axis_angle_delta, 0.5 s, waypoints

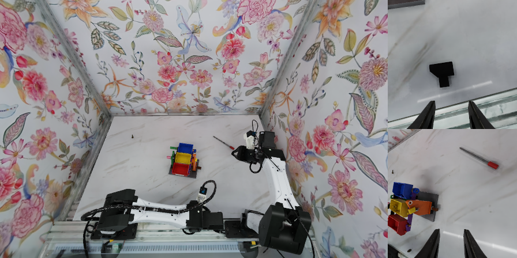R 300 -277 189, 50 43 -75, 0 -86 -50, 31. L 69 -82 67, 42 -8 -91, -28 -96 -4, 43. Camera -120 -61 901, 64 0 -77, -1 -100 0

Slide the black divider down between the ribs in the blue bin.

right position: 0.0 0.0 0.0
left position: 0.3 1.1 -0.9; rotation: -0.33 -0.75 0.57 12.1; gripper: 4.4
